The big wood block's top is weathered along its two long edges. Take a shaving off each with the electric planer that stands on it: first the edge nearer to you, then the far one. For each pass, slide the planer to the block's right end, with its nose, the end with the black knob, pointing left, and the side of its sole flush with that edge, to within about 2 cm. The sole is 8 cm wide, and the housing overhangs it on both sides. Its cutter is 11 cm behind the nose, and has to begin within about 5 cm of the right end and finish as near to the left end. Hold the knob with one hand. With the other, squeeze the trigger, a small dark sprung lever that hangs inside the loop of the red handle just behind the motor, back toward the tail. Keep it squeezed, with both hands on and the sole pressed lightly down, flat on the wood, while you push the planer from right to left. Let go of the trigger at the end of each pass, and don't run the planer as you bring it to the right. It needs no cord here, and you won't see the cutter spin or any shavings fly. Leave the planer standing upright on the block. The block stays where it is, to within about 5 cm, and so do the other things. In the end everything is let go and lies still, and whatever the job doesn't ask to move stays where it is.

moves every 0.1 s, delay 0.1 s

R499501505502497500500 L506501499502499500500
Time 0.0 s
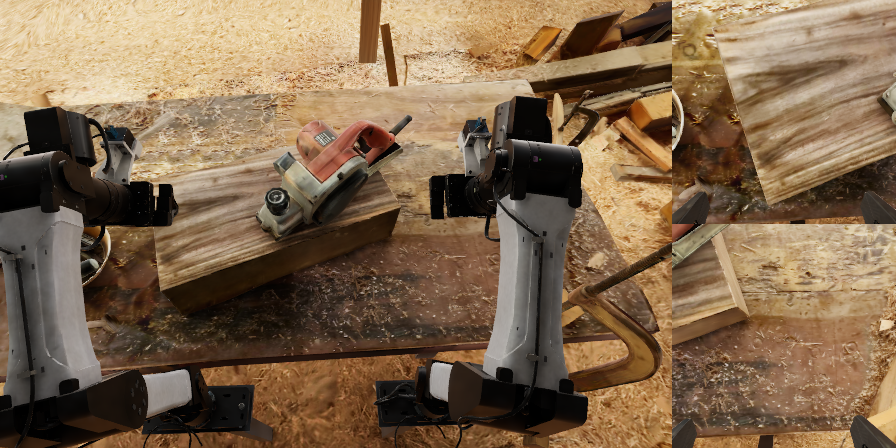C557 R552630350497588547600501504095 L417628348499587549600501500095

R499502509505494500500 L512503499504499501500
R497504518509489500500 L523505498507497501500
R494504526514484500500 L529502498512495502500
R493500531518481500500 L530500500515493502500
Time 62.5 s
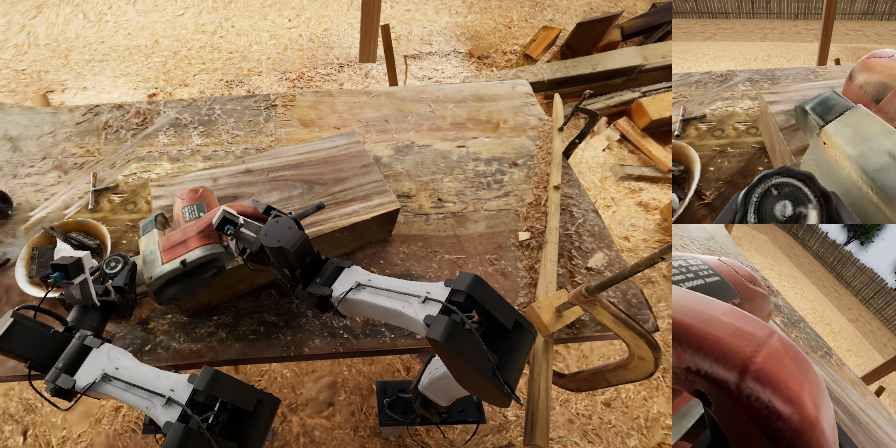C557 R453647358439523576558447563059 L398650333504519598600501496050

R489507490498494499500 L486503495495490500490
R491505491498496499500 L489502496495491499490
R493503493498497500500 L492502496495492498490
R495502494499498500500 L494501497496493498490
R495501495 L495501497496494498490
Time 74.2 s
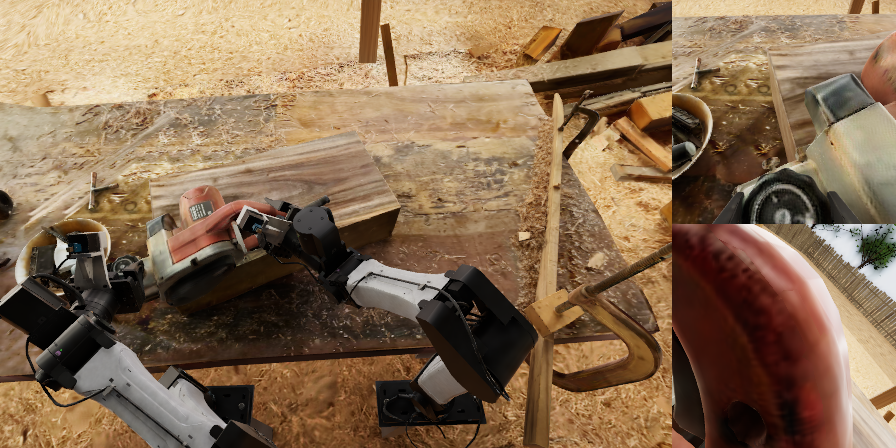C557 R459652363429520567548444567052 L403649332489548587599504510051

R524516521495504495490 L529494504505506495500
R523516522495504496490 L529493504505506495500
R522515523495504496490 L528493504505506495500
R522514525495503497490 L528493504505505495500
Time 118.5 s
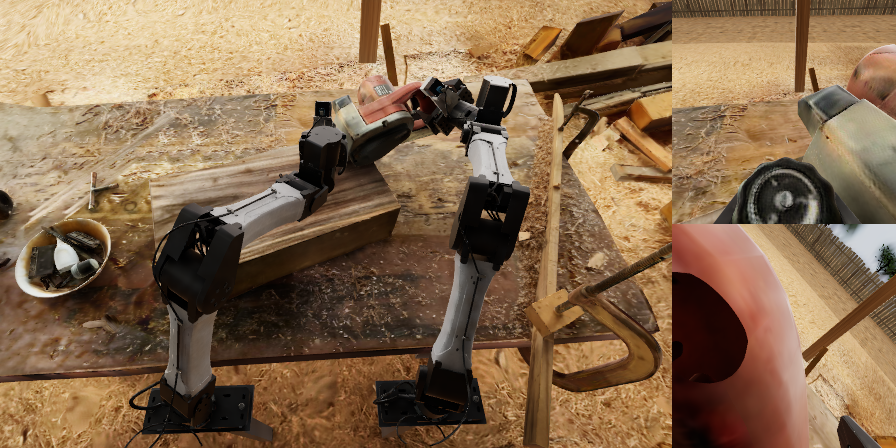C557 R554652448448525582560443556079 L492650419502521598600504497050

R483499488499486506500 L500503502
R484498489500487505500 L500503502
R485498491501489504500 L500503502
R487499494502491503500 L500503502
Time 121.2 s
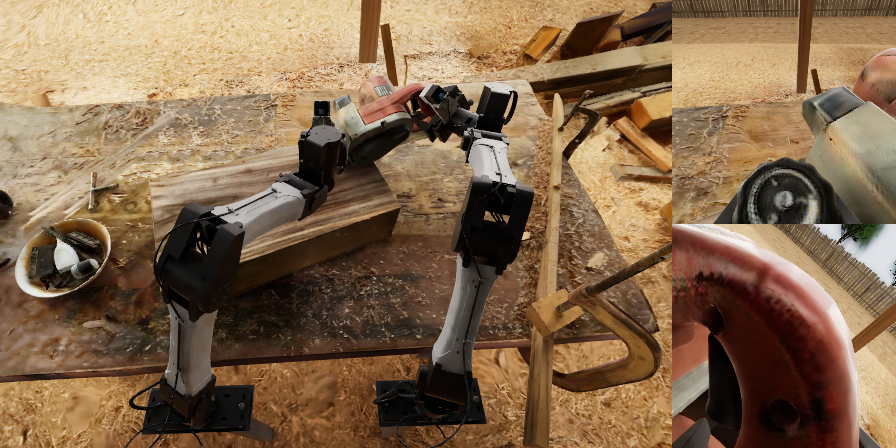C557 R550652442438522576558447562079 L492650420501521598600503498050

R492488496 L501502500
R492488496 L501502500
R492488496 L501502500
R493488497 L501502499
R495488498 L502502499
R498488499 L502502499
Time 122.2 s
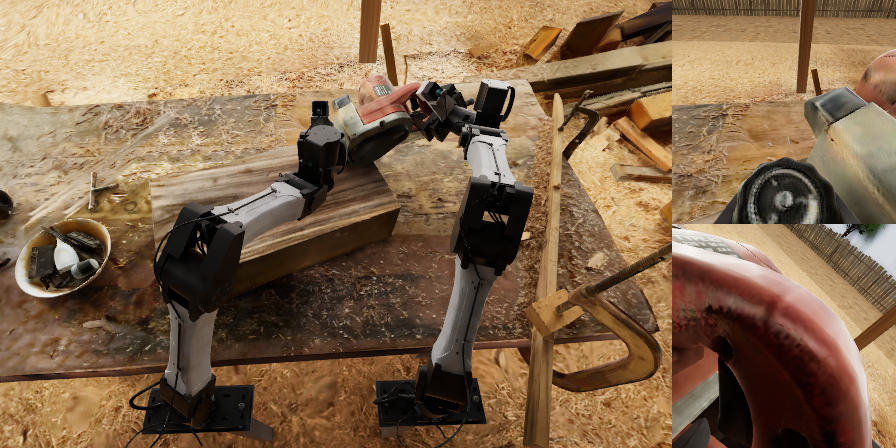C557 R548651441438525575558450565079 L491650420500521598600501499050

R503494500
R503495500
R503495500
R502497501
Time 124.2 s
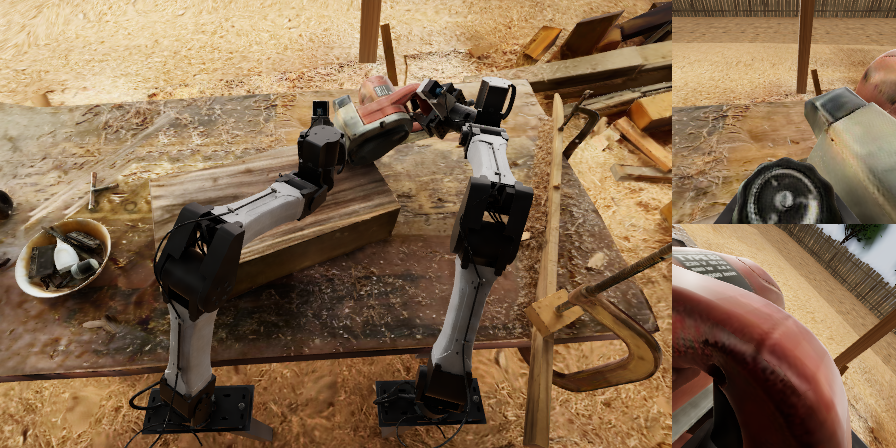C557 R547648441437523574557448564066 L491650420501521598600502499050

R500502500500500500491
R499503500499500500491
R498503501498501501491
R499503501498502501491
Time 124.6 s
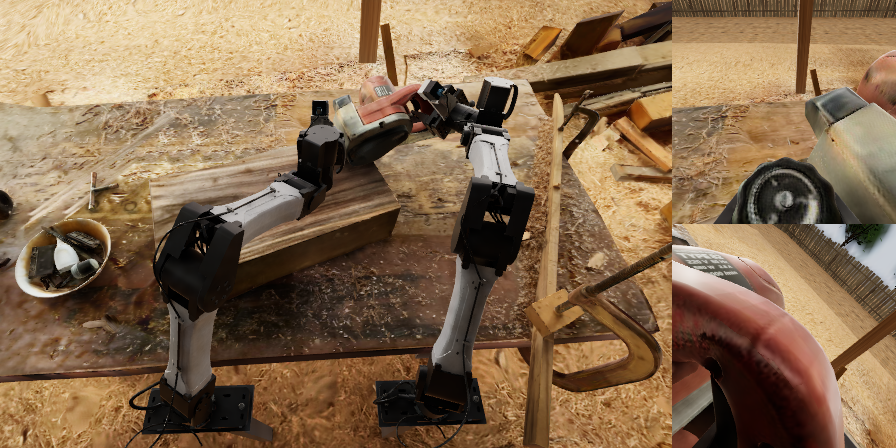C557 R548648441437522574556447564058 L491650420501521598600502498050

R500503501498502501495
R500503501498502501495
R500502501498501501495
R500502500498501501506
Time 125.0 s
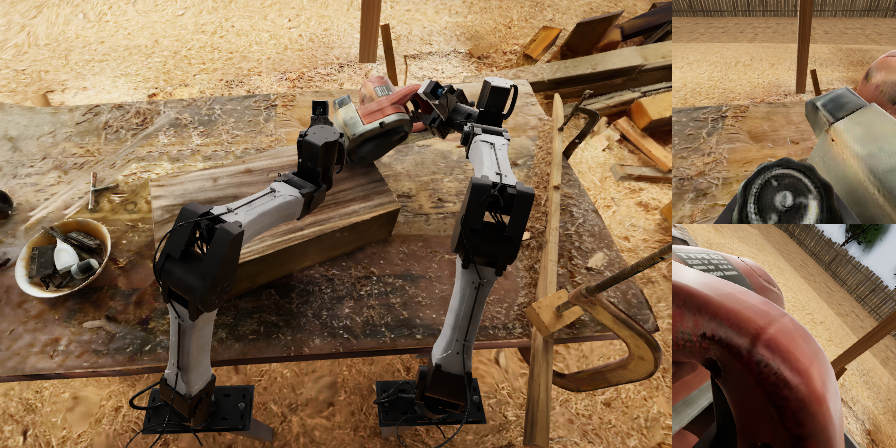C557 R548648441437522574556447564058 L491650420501521598600502498050

R500502500
R500502500
R500502500
R500502500
R500502500
R500502500
R500502500
R500502500
R500502500
R500502500
R500502500
R489501499498498502500 L489506500498496502490
R479500497498494503500 L479510502497491505490
R469499495498491503500 L469515503495488507490
R459499493498488504500 L459519504493484509490
R457499493497488504500 L459521503493483510490
R456500493497487504500 L458523503492483511490
R453500493497486505500 L456524503492482511490
R449500492497485505500 L454524503492481511490
R447499491497485505500 L451524503492481511490
R444499490497484505500 L449524502492481511490
R441499489497484505500 L446523501492481511490
R439499488497484505500 L444523500492481511490
R437500487497484505500 L441523499492481511490
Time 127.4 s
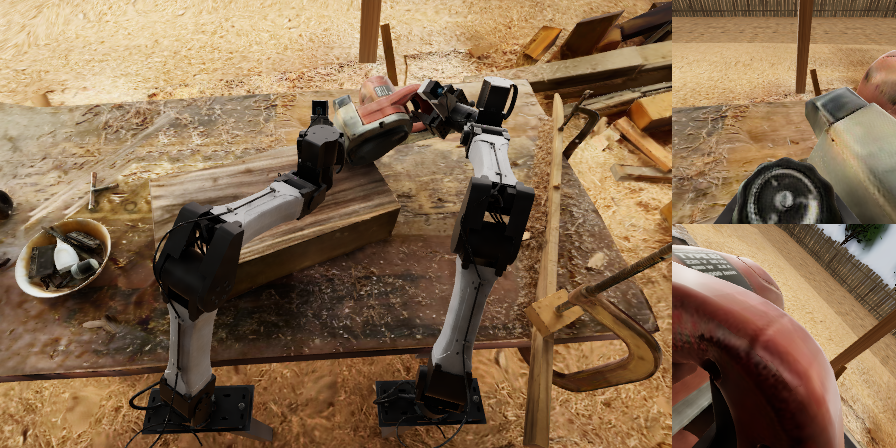C557 R548648441437523575556447563058 L491650420502521598600502498050

R435500487497483505500 L439522498492480511490
R434501487497483506500 L438521498492480512490
R433502486497483506500 L438521498492480512490
R434502486497483506500 L438520497492480512490
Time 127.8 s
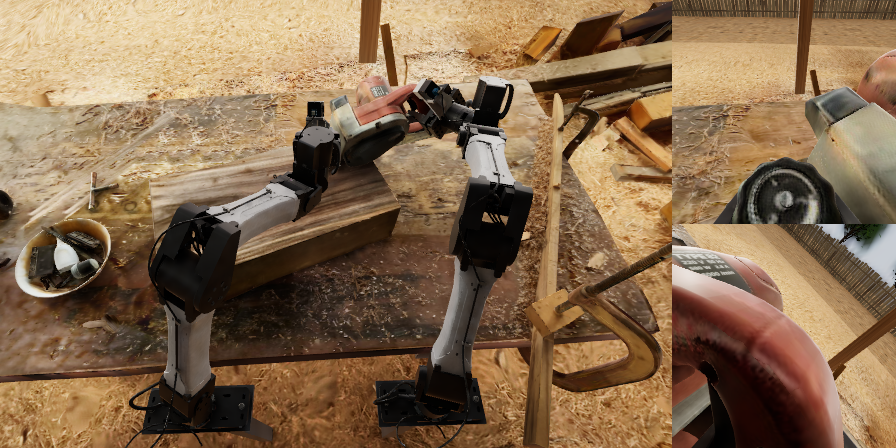C557 R546648440438523575557447563058 L489650420502520598600501498050

R434502486497482506500 L439520497492480512490
R434502486497482505500 L438520497492480512490
R435502485498483505500 L438519497492480512490
R436502484498483505500 L438519497492480511490
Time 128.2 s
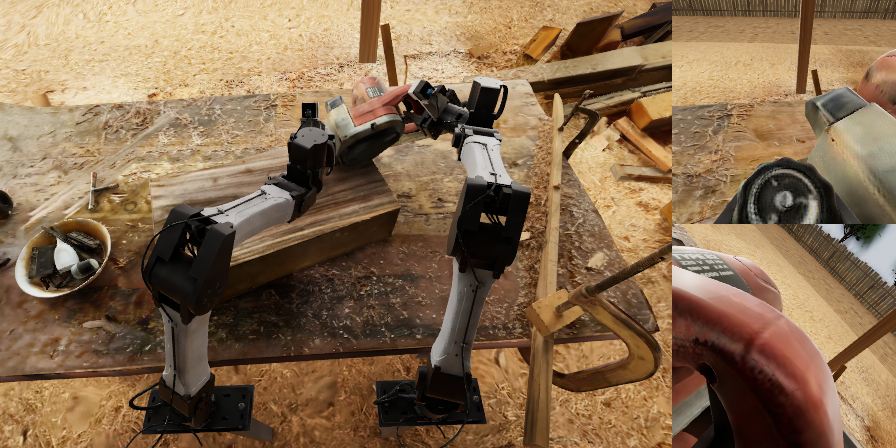C557 R543648439439523575557447563058 L486650419502520598600501498050

R436502484498482505500 L438519497493480511490
R436502485498482505500 L438518496493480511490
R436502485498482505500 L437518496493479511490
R437502484498482505500 L438518496493480511490
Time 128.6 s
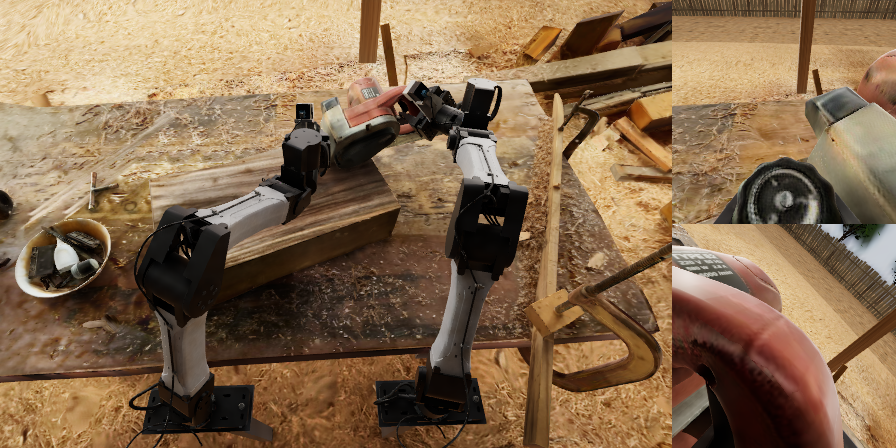C557 R540648439439523576557447563058 L483650418502520598600501498050

R437502484498482505500 L439517497493480511490
R438502484498482505500 L438517497493480511490
R438502484498482505500 L438517497493480511490
R438502483498482505500 L437516496493479511490
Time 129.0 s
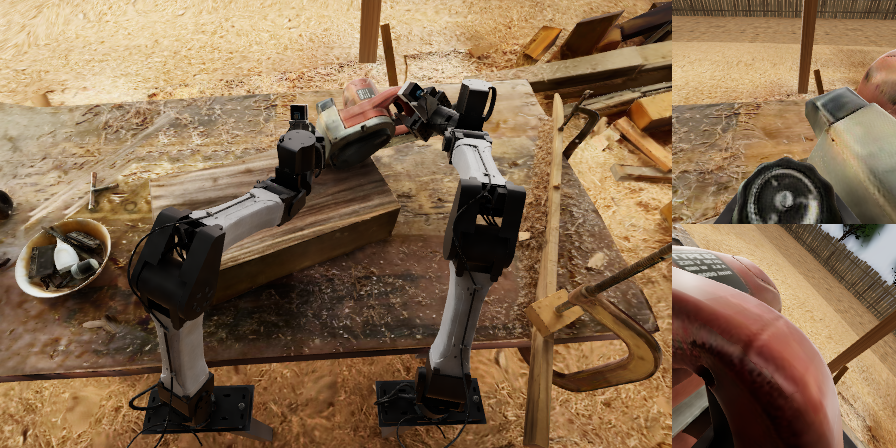C557 R537647438439523576557447563058 L480650418502520598600501498050

R438502483498482505500 L437516496493480511490
R438502483498482505500 L437516496493480511490
R438502483498482505500 L437516496493479511490
R438502482498482505500 L438515496493479510490
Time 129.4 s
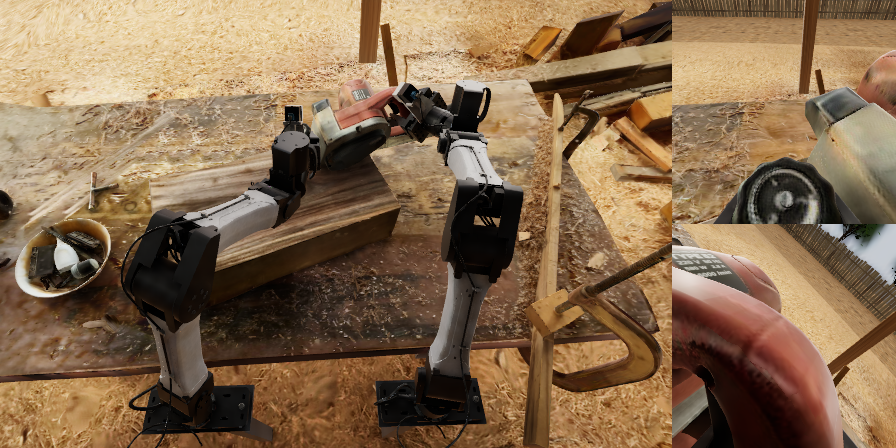C557 R534647437439524576557447563059 L478650417502520598600501498050

R439502482498482505500 L438515496493480510490
R438502482498482505500 L437515495493479510490
R437502482498481504500 L437514495493479510490
R438502482498481504500 L437514495493479510490
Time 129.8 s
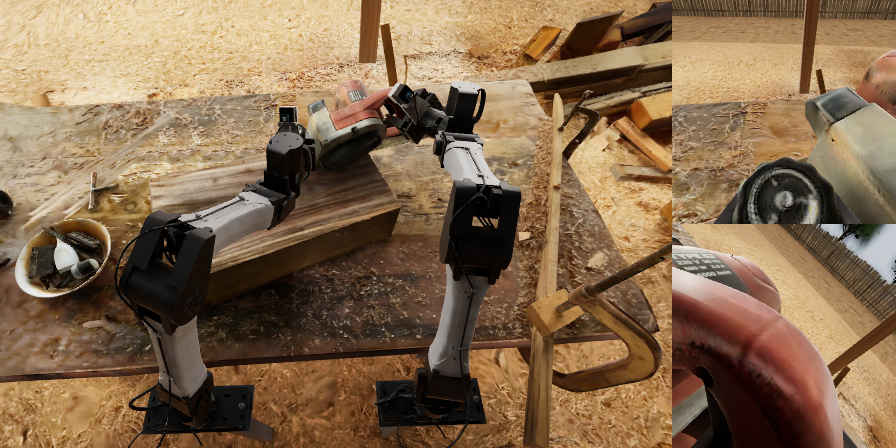C557 R532647436439524576558447562059 L475650416502520598600501498050

R438502482498481504500 L438514495494479510490
R438502481498482505500 L438513495494479510490
R438502481499482505500 L438513495494479510490
R439502480499482505500 L438512495494480510490
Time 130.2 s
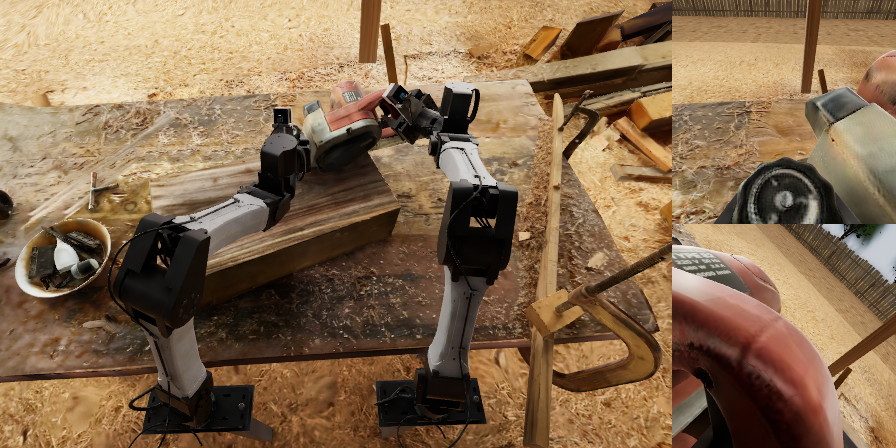C557 R529647436439524576558447563059 L472650415501520598600501498050

R439502481499481504500 L438512495494479510490
R438502481498481504500 L437512495494479509490
R439502481498481504500 L437512495494479509490
R439502480499481504500 L438511494494479509490
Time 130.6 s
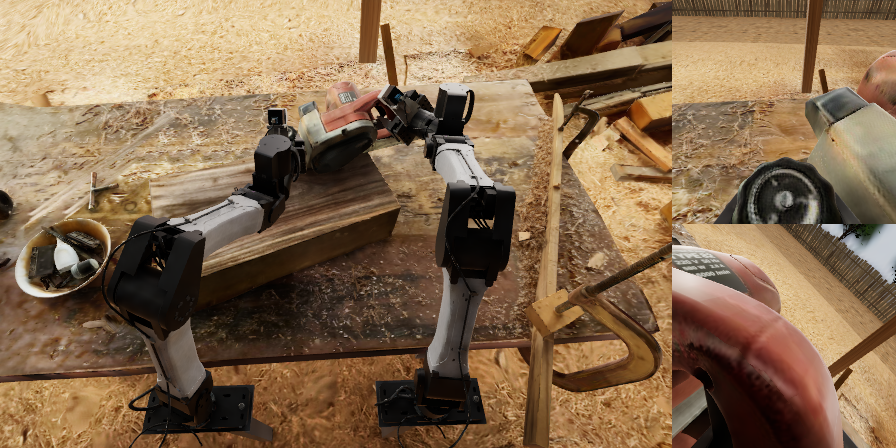C557 R527647435440524576558447562059 L470650414501520598600501498050

R439502480499481504500 L438511494494480509490
R440502480499481504500 L438511494494479509490
R440502480499481504500 L438510494495479509490
R440502479499481504500 L439510494495480509490
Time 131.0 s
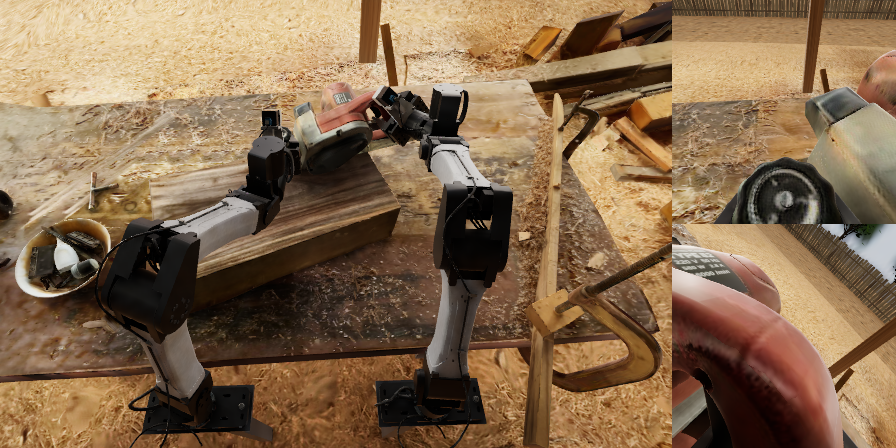C557 R524647434440524576558447563059 L467650414501520598600501499050

R440502479499481504500 L439509494495480509490
R441502479499481504500 L439509494495480509490
R441502479499481504500 L439509494495480509490
R455502483499485504500 L454506494496484507490
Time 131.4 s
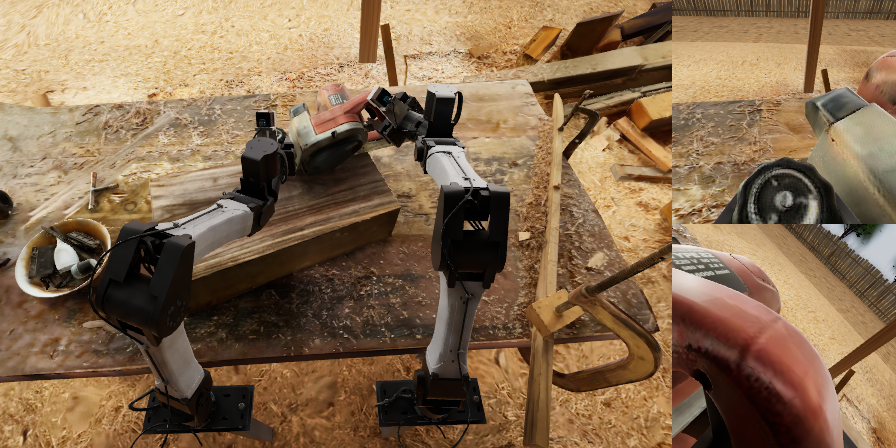C557 R521647433440524576558447563059 L464650413501520598600501499050

R466502486500487503500 L466504495497488506490
R475502489500489503500 L475503495497491505490
R475502489500489503500 L475503495497491505490
R480502490500491502500 L480501495498493504490
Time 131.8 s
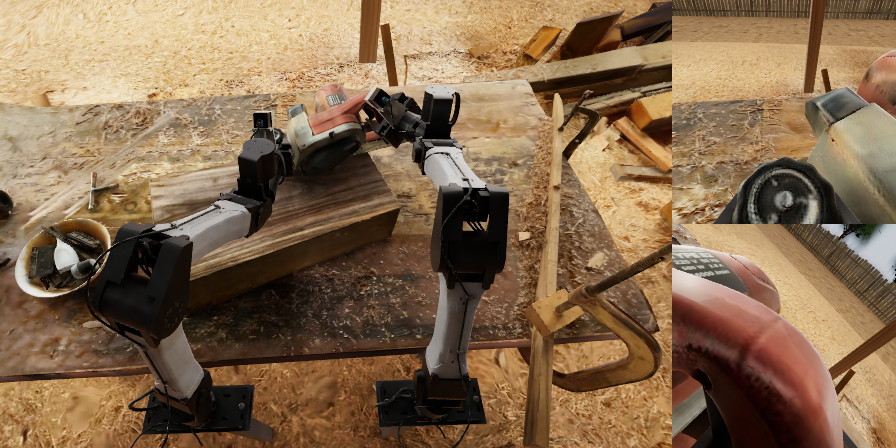C557 R520647433440524576558447562059 L463650412501520598600501498050

R484501491500492502500 L485501495498494503490
R488502492500493502500 L488500495499495503490
R490502493500493501500 L491500495499496503490
R493502494500494501500 L492500495499497503490
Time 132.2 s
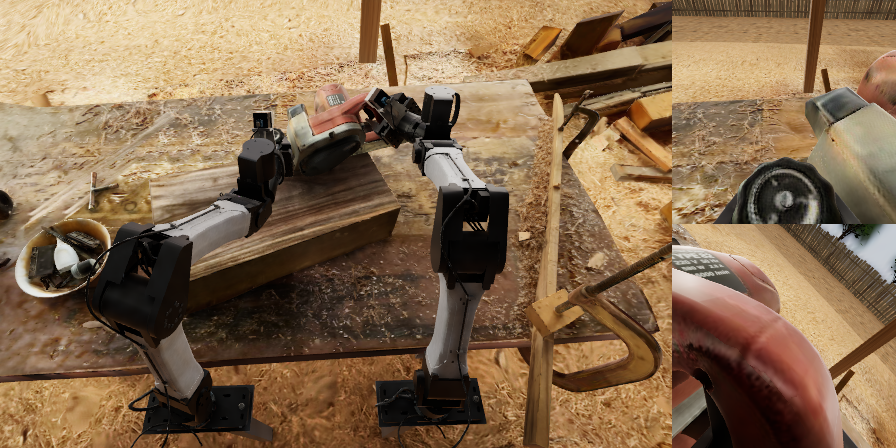C557 R520647433440524576558447562059 L463650412502520598600501498050

R495502495500495501500 L494500495499498502490
R498501496500496501500 L497499495499499502490
R501501496500497501500 L499498495499500501490
R500501496500497501500 L499498495
R500501496500496501500 L499498495
R499501496500496501500 L499498495
R499501496500496501500 L499498495
R500501496500496501500 L499499495
R500501496500496501500 L499498495
R499501496500496501500 L499498495
R497501496500496501500 L499498495
R497501496500496501500 L499498495
R497501496500496500500 L499498495
R497501496500496500500 L499498495
R497501496500496500500 L499499495
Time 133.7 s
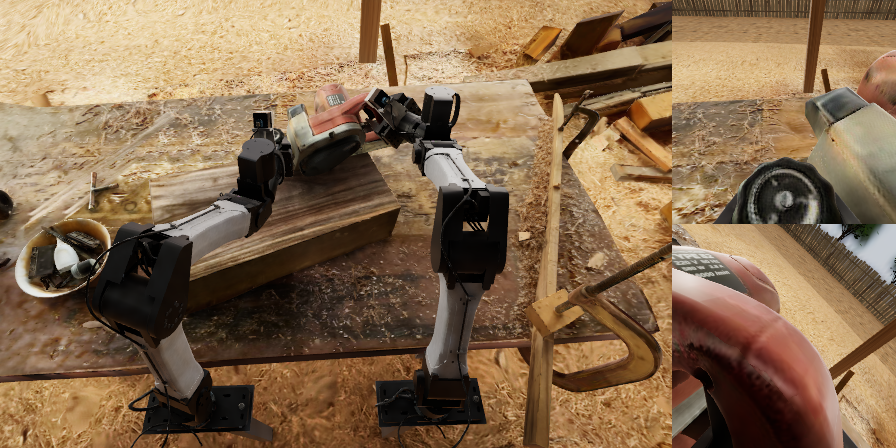C557 R520647433440523576558447562059 L463650412502520598600501498050

R497501496500496500500 L499499495
R497501497500497500500 L499499495
R497501497 L498498497
R497501497 L498498498
R498501498 L498498498
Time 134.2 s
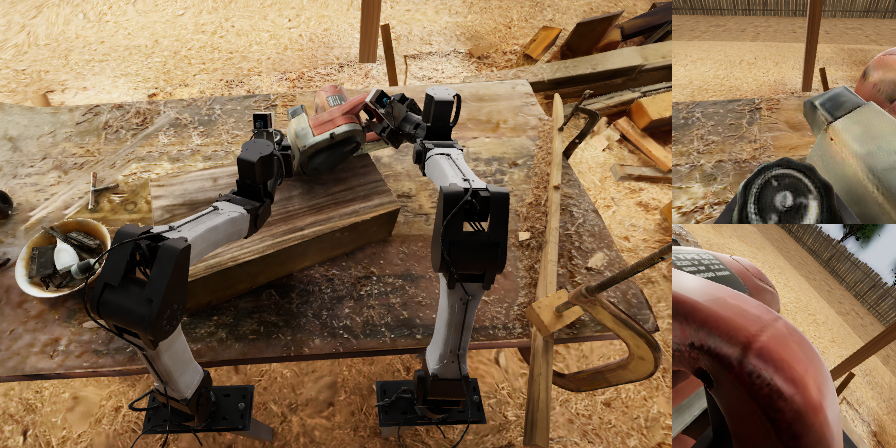C557 R520647433439523576558447562059 L463650412503521598600501497050

R498501498 L498497498
R497501498 L498497499
R498501499 L498497500
R498501499 L497498500
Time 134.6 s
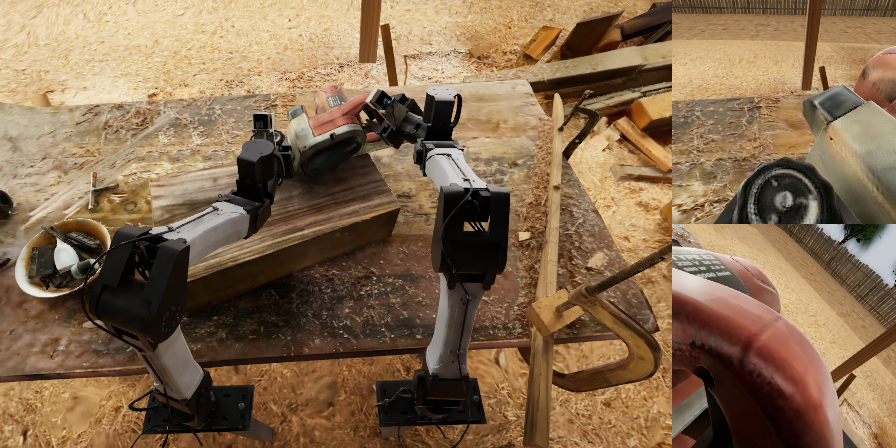C557 R520647432438523575557447563059 L464650411503522598600501497050

R498501499 L497498500
R489505497498496501500 L487501501500494503490
R480509494497493502500 L477505502499490505490
R472512492495491502500 L467508503498486506490
R465516490494488503500 L458511504497483508490
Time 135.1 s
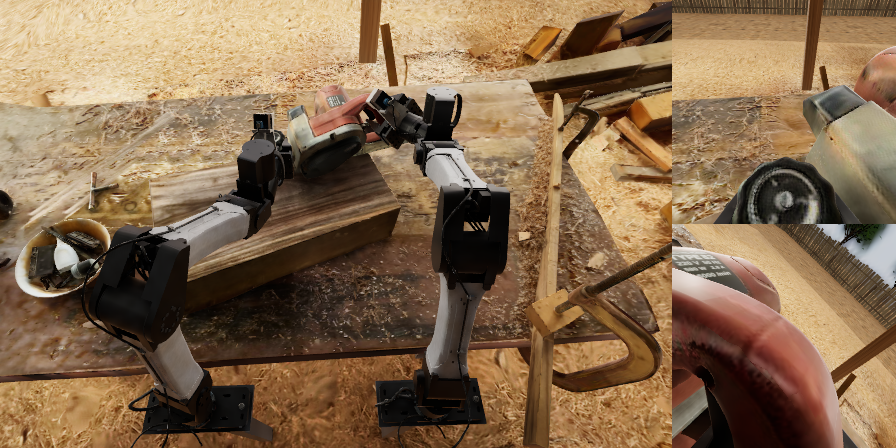C557 R520647432438523575557447563059 L464650411502522598600501497050

R463519490493488503500 L457511504497482508490
R461521489492487503500 L456512503497482508490
R459520488493486503500 L453512503496481508490
R456520488493485503500 L450513504496480509490
R454520487493485503500 L448513503496480509490
R452520486492485503500 L445512502496479509490
R449520485492485503500 L443513501496479509490
R447520484492485503500 L441513500496480509490
R445521483492485503500 L439513500496480509490
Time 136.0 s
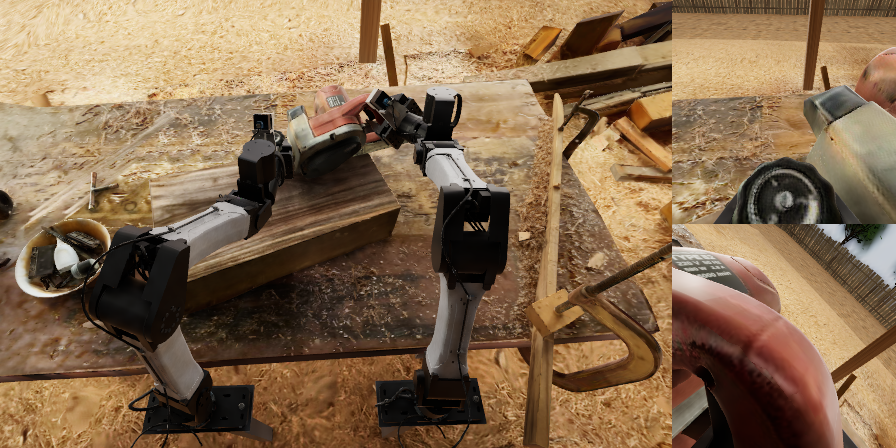C557 R520647432438523575557447563059 L463650411502522598600501498050

R444521483492486503500 L438513500496480508490
R444521483492487503500 L438513501496481508490
R444521483492487503500 L437513501496481508490
R444521483492488503500 L437513501496481508490
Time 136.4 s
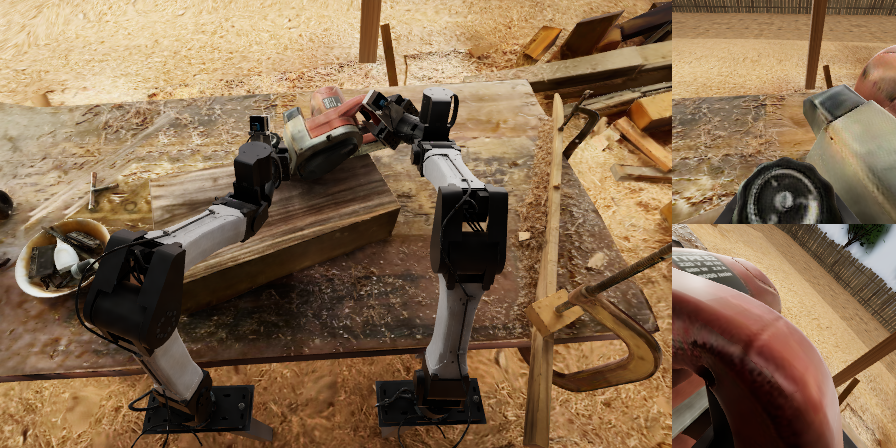C557 R517647431436522574555447564058 L461650409501522598600501499050

R444522483492488503500 L437513502497481508490
R444522483492488502500 L437513502497481508490
R444522483491489502500 L437513503497481508490
R444522483491489502500 L437513502497481507490
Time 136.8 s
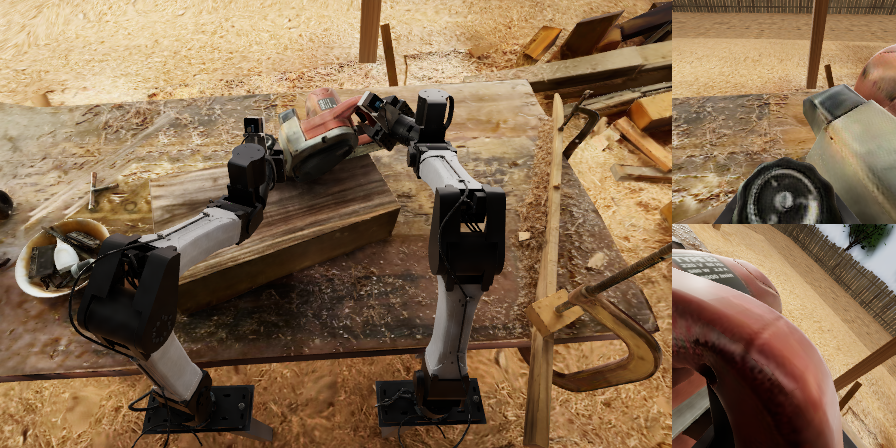C557 R515647430435522573555447565058 L459650408501522597600502499050

R445522483491489502500 L437512503497481507490
R444522483491489502500 L437513502497481507490
R445522483492490502500 L437512502497481507490
R445522483492490502500 L437512502497481507490
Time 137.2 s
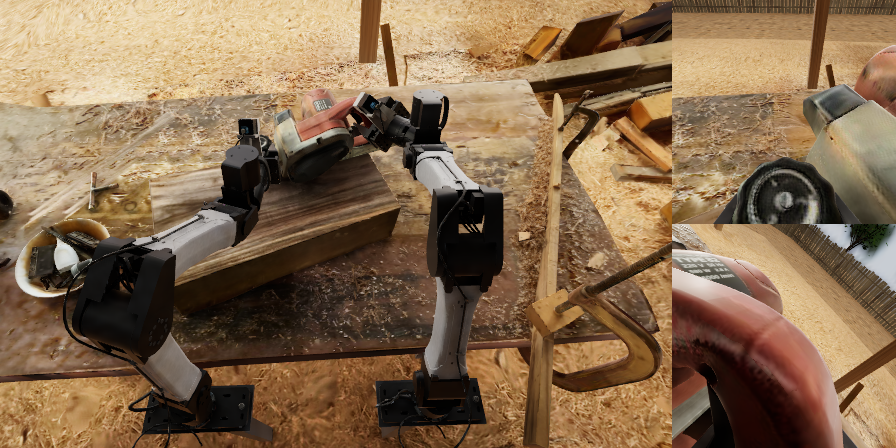C557 R512647429435522572554447565058 L456650407500522598600502499050

R445523483492490502500 L437512502497481507490
R445523483491490502500 L437512502496481507490
R446523483491490501500 L438512502496481507490
R446523483491490501500 L438513501497481507490
